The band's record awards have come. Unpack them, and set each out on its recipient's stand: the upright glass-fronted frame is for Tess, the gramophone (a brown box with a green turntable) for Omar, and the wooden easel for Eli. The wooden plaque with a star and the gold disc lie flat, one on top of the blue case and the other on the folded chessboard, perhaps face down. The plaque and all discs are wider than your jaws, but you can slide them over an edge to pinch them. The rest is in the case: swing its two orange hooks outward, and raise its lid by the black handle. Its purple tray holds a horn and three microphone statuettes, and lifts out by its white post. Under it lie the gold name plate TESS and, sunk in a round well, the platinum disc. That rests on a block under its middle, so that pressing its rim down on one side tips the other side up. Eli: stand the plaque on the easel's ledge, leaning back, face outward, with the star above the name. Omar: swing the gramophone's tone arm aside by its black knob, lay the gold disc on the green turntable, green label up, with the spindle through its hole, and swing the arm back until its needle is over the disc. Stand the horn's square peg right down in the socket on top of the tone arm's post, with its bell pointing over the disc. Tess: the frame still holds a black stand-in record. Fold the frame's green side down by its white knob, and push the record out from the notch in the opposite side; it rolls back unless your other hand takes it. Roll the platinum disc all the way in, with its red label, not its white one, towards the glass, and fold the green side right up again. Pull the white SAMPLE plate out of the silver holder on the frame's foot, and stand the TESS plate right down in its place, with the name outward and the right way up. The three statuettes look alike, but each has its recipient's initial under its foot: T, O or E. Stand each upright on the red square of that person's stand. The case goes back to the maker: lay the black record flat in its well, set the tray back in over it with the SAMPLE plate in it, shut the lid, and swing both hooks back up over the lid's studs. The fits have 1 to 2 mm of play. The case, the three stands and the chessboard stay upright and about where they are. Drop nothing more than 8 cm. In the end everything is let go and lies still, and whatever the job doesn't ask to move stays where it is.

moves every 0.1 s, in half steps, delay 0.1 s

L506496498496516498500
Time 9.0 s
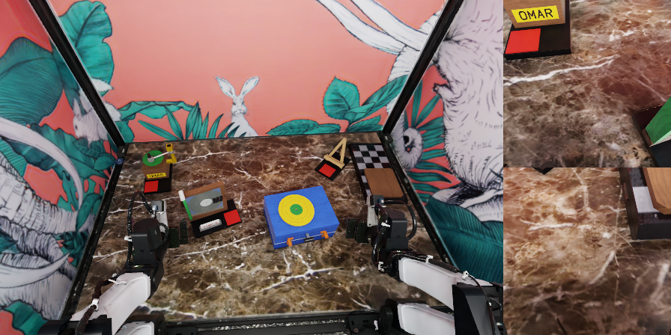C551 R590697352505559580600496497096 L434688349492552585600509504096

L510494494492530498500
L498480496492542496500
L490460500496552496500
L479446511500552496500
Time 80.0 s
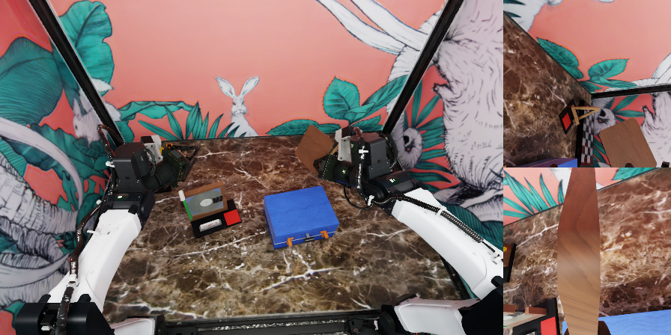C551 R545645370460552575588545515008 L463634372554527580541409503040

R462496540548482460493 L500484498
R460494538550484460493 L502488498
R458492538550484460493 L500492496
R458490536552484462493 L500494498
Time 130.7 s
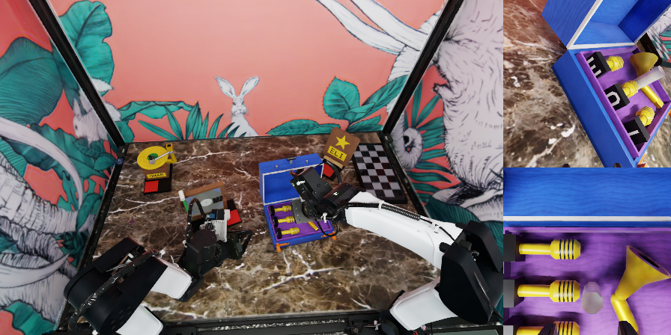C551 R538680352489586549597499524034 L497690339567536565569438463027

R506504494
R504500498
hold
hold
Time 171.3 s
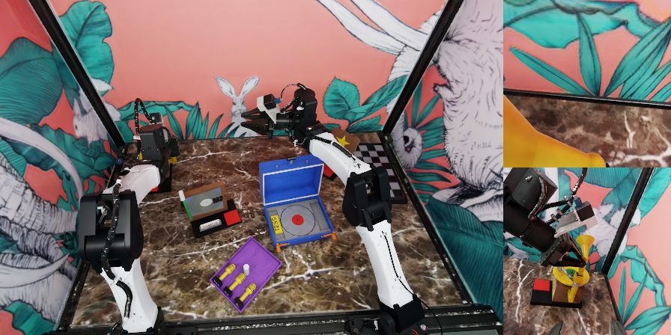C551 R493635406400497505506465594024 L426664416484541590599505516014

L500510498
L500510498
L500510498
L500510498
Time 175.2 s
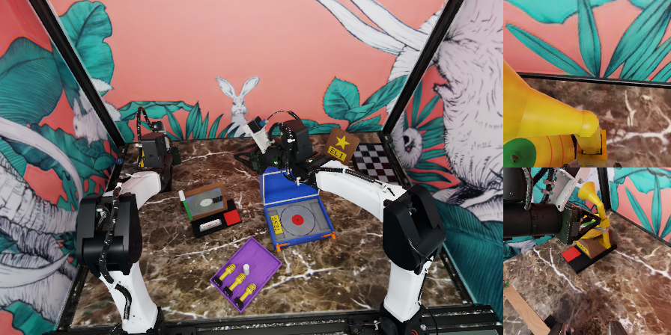C551 R489645379413528540545517587024 L427668410484545588599505515027

R504546462455540488500 L503468470
R508546466457542488500 L499490482
R511548468457542488500 L501496488
R508540464458542488500 L500486494
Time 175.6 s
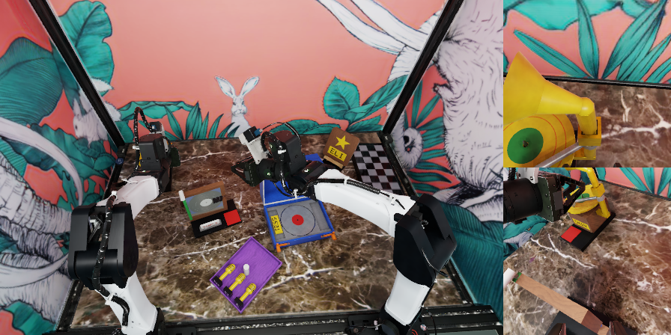C551 R488650370422542546560531574024 L428665406484544589599505515027

R504532462460540490500 L502482496
R502536458458540488500 L500480496
R500536460458540488500 L500480496
R498536460458542488500 L500482496
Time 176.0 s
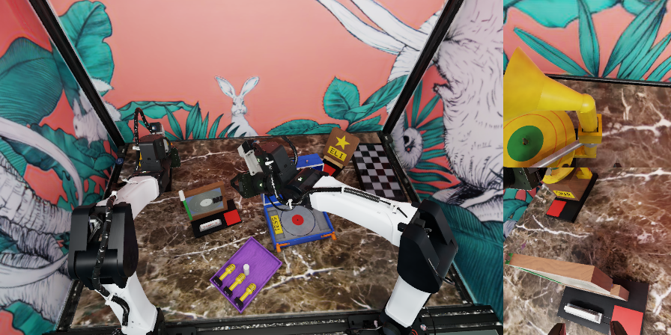C551 R488656361434558548574539555024 L428665405484544588599505515027

R498544458458542488500 L500484498
R496552456459542486500 L502490500
R496560454457542484500
R494562454457540484500
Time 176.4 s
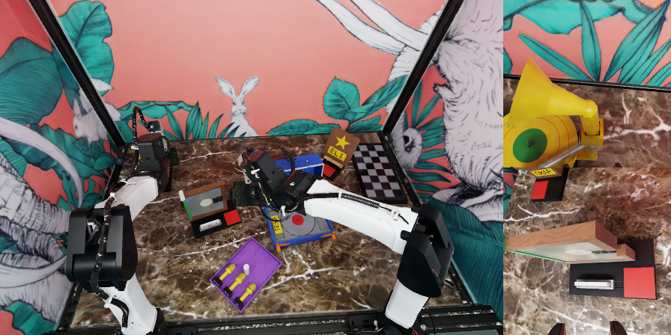C551 R487659352444569546583545533024 L427663405483542589599505516027

R496566452455540484500
R496566452455540484500
R494564450455540484500
R492564448455540484500
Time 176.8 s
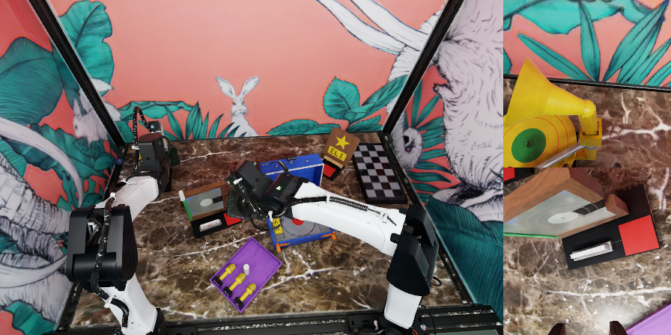C551 R485664343455581538589545509024 L428663405483542589599505516027

R493564444455538482500
R491566442455538482500
R491566440453538482500
R491568436453538484500
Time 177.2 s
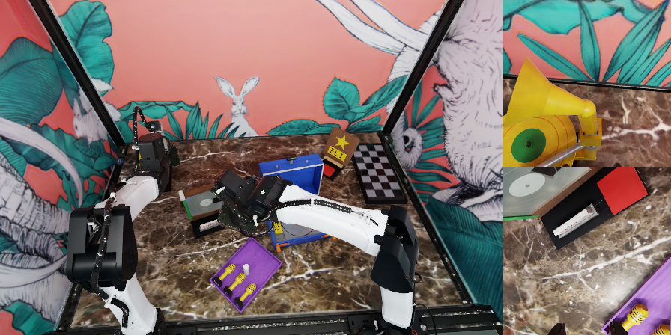C551 R483669334465590528590540484024 L428663405483542589599505516027

R491568434451536484500
R489566431451536484500
R487564433451536484500
R485564431451536484500
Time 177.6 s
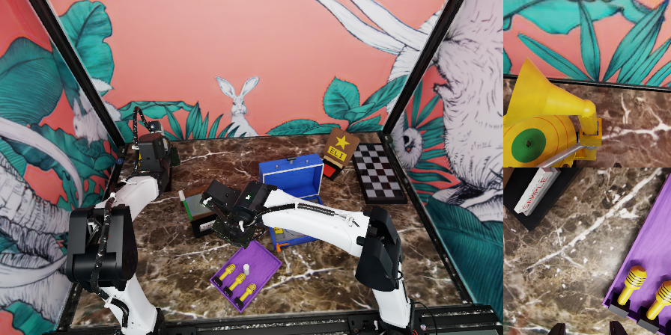C551 R481674326473595513587530461024 L428663405483542589599505516027

R487566429451534484500
R487566431453532484500
R489564437457530484500
R488558447463524484500
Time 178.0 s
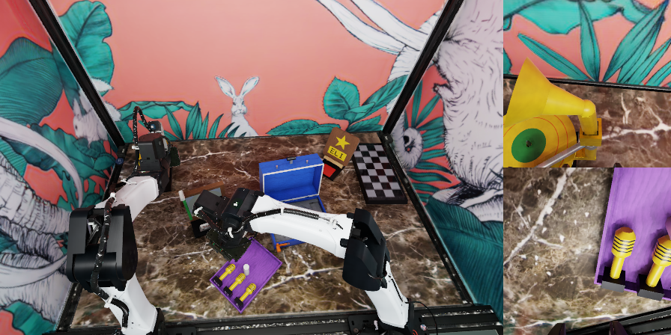C551 R478680317477597498580518443024 L428663405483542589599505516027

R494556464475516485500
R497554478483508485500
R501552486489502485500
R500552490493500488500
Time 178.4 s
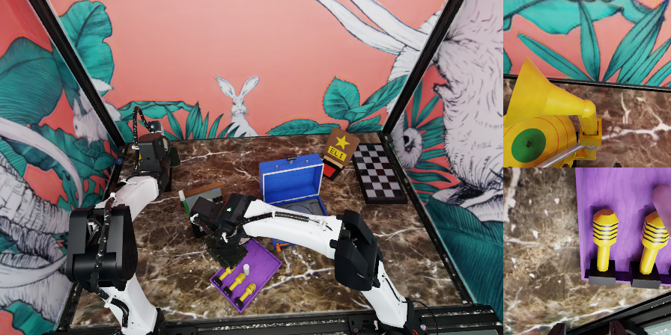C551 R477684313479597489576509435024 L428663405483542589599505516027

R502552490495498488500
R502552490495498488500
R502556490495498486500
R504560490495498486500
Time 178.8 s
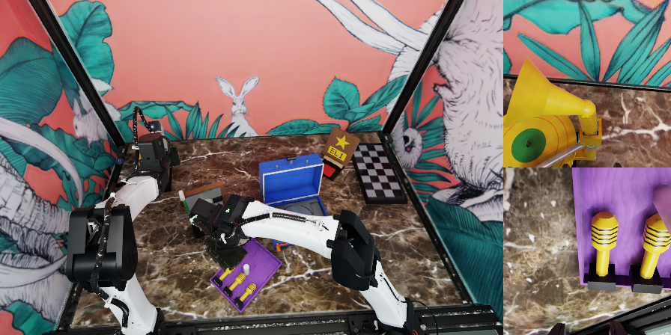C551 R477686313480597489576508435024 L428663405483542589599505516027

R504556490495498486500
R504548492497498488500
R506544492497498488500
R506544492497498488500
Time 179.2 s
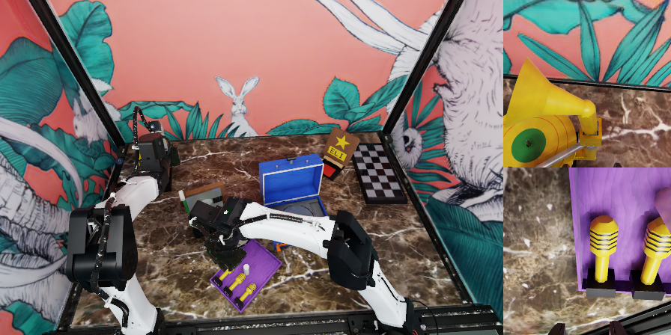C551 R477688313481597488576507435024 L428663405483542589599505516027

R506544490495498488500
R506544490495498488500
R506538492496498490500
R506520494498498494500
R504504498
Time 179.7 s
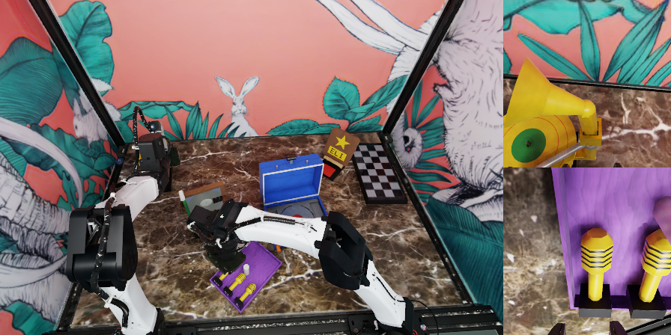C551 R477693312485598487576503436024 L428662405483542589599505516027

R504498498
R504498498
R504498498
hold
hold
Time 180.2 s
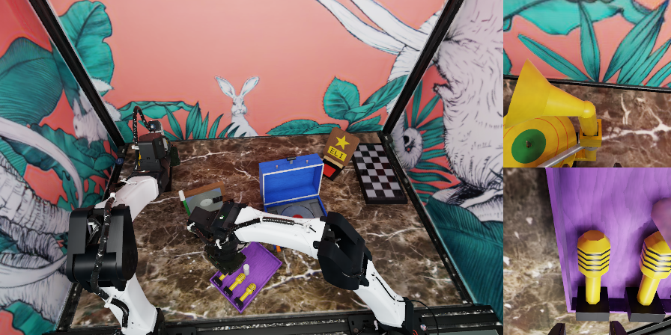C551 R477694311486598486576502436024 L428662405483542589599505516027

R500496500
R500496500
R500496500
R500496500
R496512500500502502500
R494524500502502502500
R492526500
R488524501
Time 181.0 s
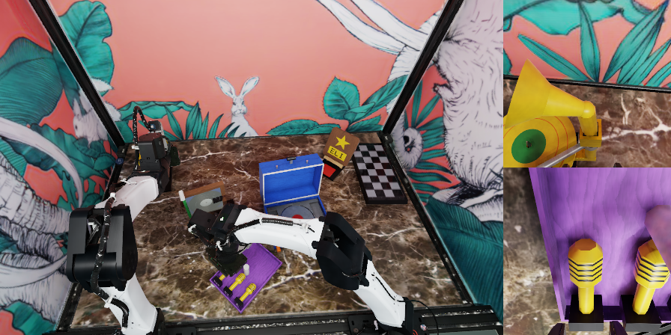C551 R478696311487598486577500436024 L428662405483542589599505516027

R484522503504502504500
R488526503
R488528503
R492530504
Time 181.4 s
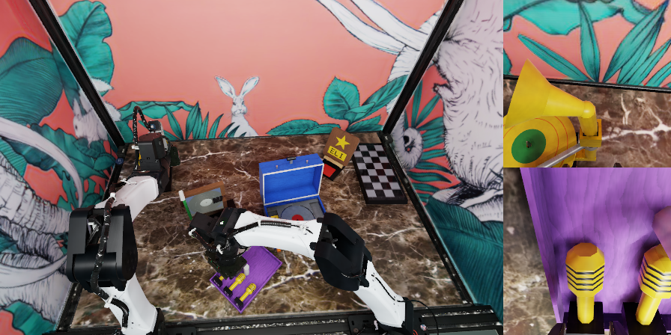C551 R478698310486598486577502436024 L428662405483542589599505516027

R492532504
R492528504
R494526504500504498500
R494526502
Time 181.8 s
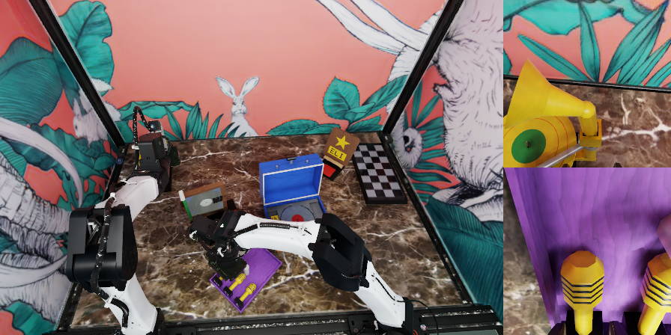C551 R478700310486598486577502436024 L428662405483542589599505516027

R496526502
R494522504
R496520504
R496520504
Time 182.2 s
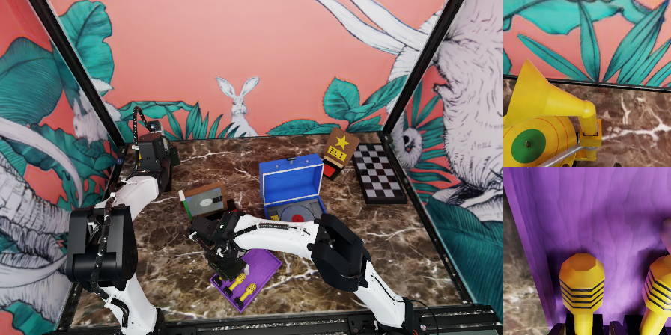C551 R477701310486598486577502436024 L428662405483542589599505516027

R496520504
R496520504
R496516504
R498510502
R498502502
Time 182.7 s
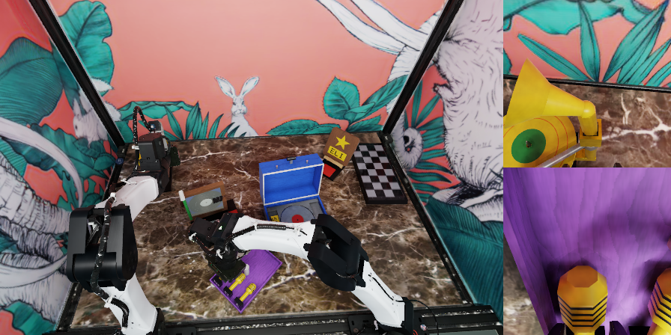C551 R477704310487598486576501435024 L428662405483542589599505516027

hold
hold
hold
hold
R500498500500500500476
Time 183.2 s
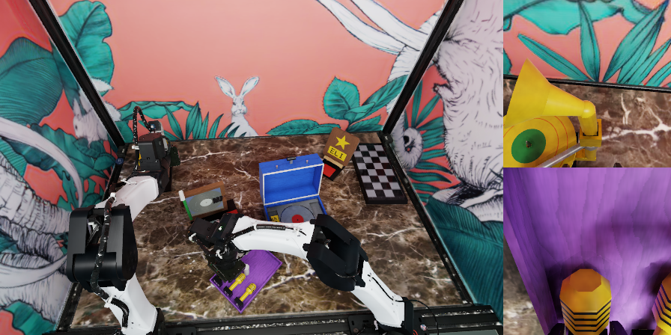C551 R477704310487598486576501435024 L428662405483542589599505516027

R500498500500500500476
R500498500500500500490
R500498500500500500490
R500498500500500500490
R502468500 L507506478490504502500
R502438500500500502490 L516510457478508505500
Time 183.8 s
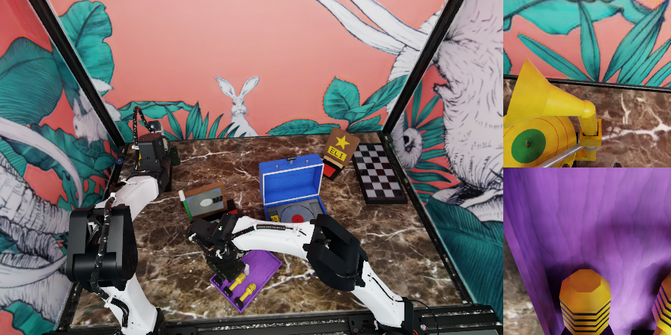C551 R477704310487598487576501435011 L428663405483542589599505516027

R502422500 L521512445472510505500
R500414502502498506490 L527482429472514507500
R504414502504498508490 L530454421476516507500
R508412504504498510490 L534438415476518509500
